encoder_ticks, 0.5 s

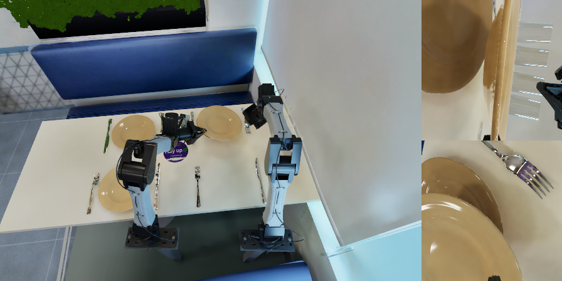R joints 1 121 109 -56 -19 53, 497 -171 139, 35 33 -87, -66 -58 -48, 0. L joints -9 113 64 16 47 -62, 459 31 111, 44 -81 -38, 16 -35 92, 3. Camera -164 -29 972, 55 3 -83, 2 -100 -2
2055,3430,3290,1414,1827,2647,0,1945,3336,2772,2225,2584,1340,3

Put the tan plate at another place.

2056,3435,3295,1410,1826,2646,0,1854,3187,2518,2377,2411,1199,0
